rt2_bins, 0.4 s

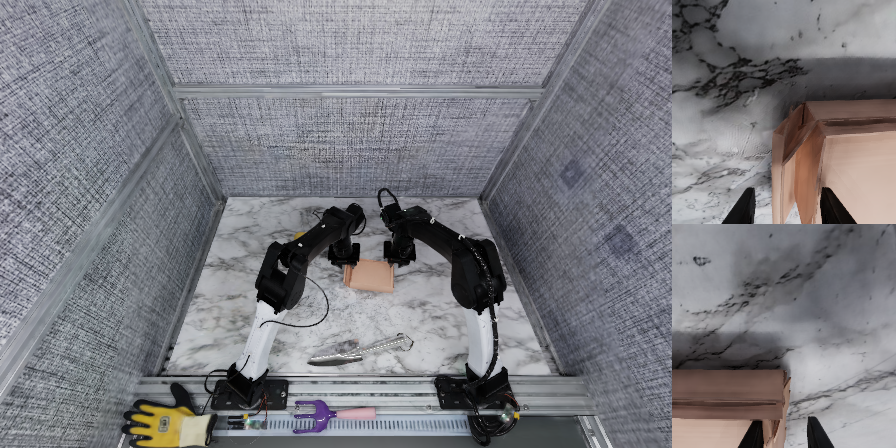R 381 -134 47, 1 0 -100, -12 -99 0, 26. L 374 33 50, -2 -14 -99, -11 -98 14, 38. Camera -124 72 881, 64 0 -77, 0 -100 0

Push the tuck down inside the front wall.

0 128 128 128 128 128 128 187 128 127 128 127 129 127 151
